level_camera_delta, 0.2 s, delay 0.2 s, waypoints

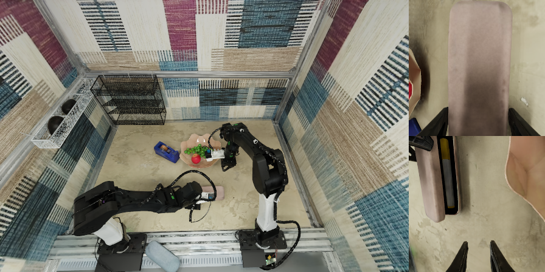R 90 784 435, -21 95 -21, 3 22 97, 26. L -39 843 320, 40 79 47, 4 50 -87, 68. Camera 895, -1 77 64, 100 1 0

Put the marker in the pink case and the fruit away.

R500499499499500501499 L498522500455502503494
